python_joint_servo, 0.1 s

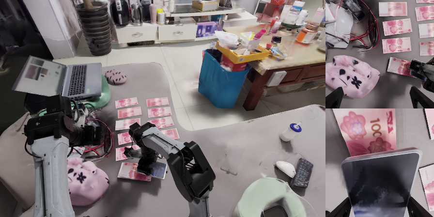R joints 35 105 80 -68 -2 -35, 258 10 79, -6 -1 -100, 94 -34 -6, 76. L joints 14 77 98 -85 6 10, 273 229 300, 45 1 -89, 4 -100 1, 95. Camera -103 -42 831, 70 -2 -72, -6 -100 -2
right.servo_j([0.618, 1.825, 1.389, -1.193, -0.029, -0.609])
right.gripper.move(0.076)
left.servo_j([0.247, 1.346, 1.713, -1.478, 0.109, 0.177])
left.gripper.move(0.095)

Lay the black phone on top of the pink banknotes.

right.servo_j([0.693, 1.889, 1.495, -1.197, -0.005, -0.581])
right.gripper.move(0.065)
